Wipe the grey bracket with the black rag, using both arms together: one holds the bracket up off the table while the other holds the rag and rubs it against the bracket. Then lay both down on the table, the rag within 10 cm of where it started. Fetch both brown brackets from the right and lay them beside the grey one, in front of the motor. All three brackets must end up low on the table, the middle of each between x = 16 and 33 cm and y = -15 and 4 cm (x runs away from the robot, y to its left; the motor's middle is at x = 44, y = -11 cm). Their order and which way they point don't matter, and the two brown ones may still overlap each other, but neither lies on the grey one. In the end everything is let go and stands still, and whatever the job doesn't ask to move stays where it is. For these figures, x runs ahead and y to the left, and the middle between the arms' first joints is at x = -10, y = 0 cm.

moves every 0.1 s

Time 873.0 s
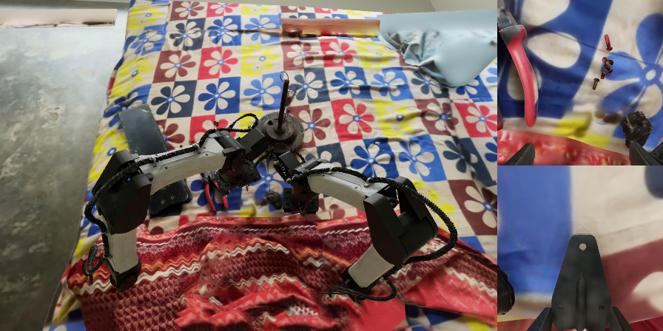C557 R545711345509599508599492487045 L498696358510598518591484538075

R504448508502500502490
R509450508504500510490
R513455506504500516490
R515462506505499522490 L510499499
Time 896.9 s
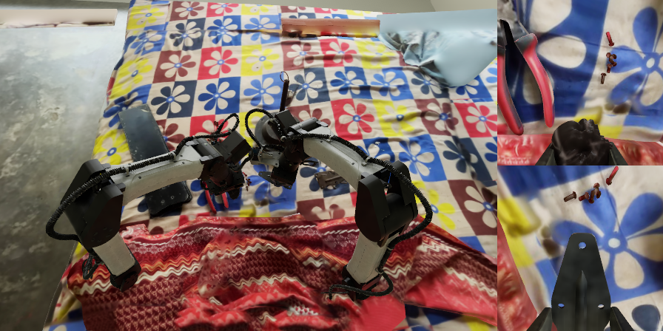C557 R529695363483598506529500596046 L492694356519596522594475524039

R515544490495497487490 L498510494495504508490
R512539491495498489490 L499508495495503507490
R510536490494499491490 L499508495496503506490
R508534489493499492490 L499508496496502505490
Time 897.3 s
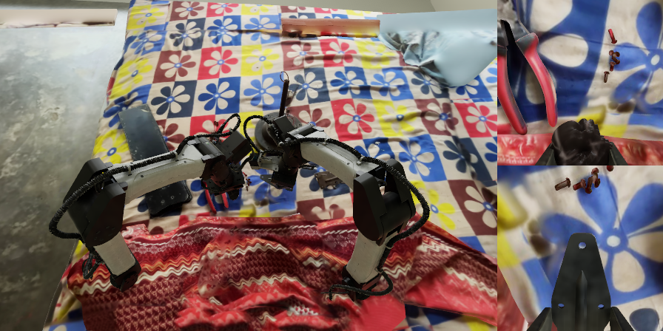C557 R530700364487599508527496596046 L492694355518596521595478522039

R508534487493500493490 L498509496496502505490
R508535486492500493490 L498509495495501505490
R509535485492500493490 L498509495495501506490
R508534486492500493490 L498509495495501506490
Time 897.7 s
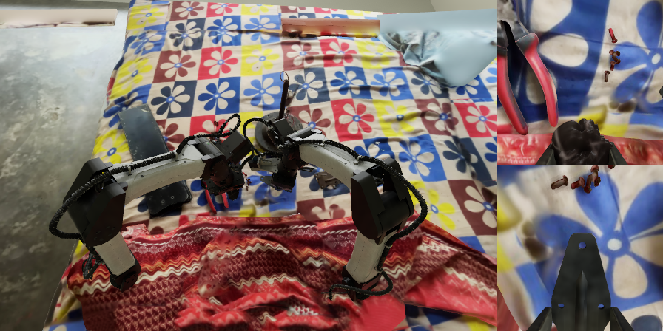C557 R530703364487599509527495596046 L492694355517596520595478522039

R508532485492500493490 L498509495496501506490
R509529485491500493490 L499508496496501505490
R509527484491501493490 L499508496496501505490
R509526484491501493490 L499508496496501504490
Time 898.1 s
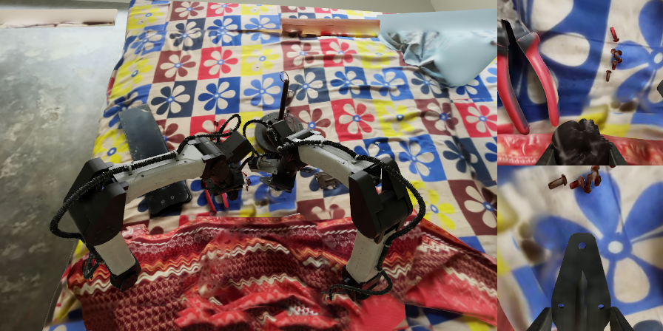C557 R530704365487599509527495596046 L491695355517597520595479521039

R509525484491501493490 L499508496496500504490
R509525483491501493490 L499508496496500505490
R509525483491501493490 L499508496496500505490
R509525483491501493490 L499508496496500504490
R509525483491501493490 L499508496496500504490
R509525483491501493490 L499508496496500504490
R509522485492501494490 L499508496496500505490
R507513490495501496490 L499508496496500505490
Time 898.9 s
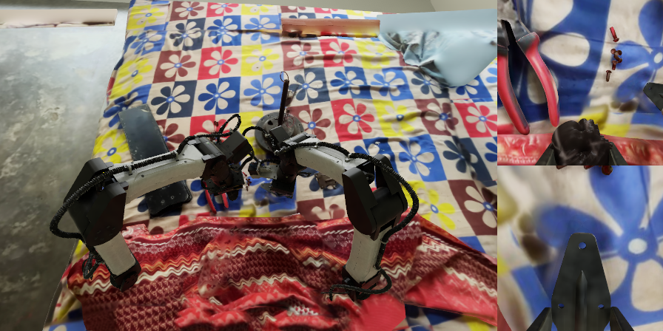C557 R531710362491600504526499597046 L491695355517597520595479521039

R504504496 L499508496496500504490
R502500498 L500508496496500504490
R501500498 L499508496496500504490
R501500498 L499508496496500504490
R501500498 L499508496496500504490
R501500498 L499508496496500505490
R501500498 L499508496496500505490
R501500498 L499508496496500504490
R501500498 L500508496496500504490
L499508496496500504490
L499508496496500504490
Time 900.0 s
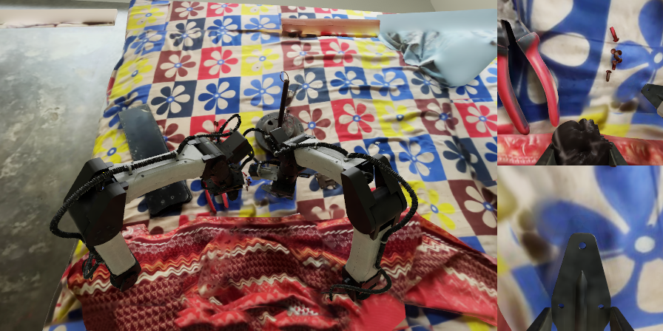C557 R532711361492600502526500596046 L491695355517597520595479521039

L499508496496500505490
L499508496496500505490
R501502500 L499508496496500505490
R501504500 L500508496496500504490
